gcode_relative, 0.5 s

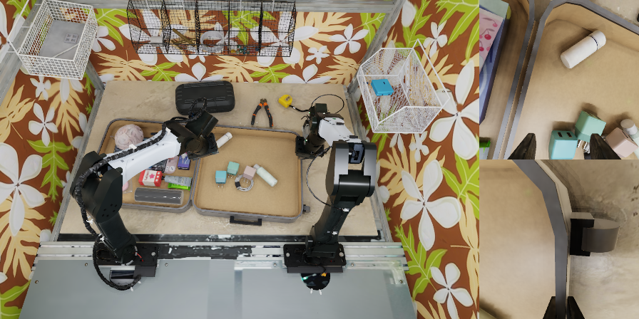R 354 -294 52, 7 15 -99, -8 -98 -15, 9. L 341 51 119, 39 -20 -90, 18 -94 28, 46. Camera -150 -43 958, 47 -2 -88, 0 -100 2

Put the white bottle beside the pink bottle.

T1 G91 G1 X0.0 Y0.0 Z0.0 A0.0 B0.0 C0.0 S4.6
T2 G91 G1 X-22.1 Y-64.4 Z1.6 A-3.8 B5.3 C7.9 S46.2
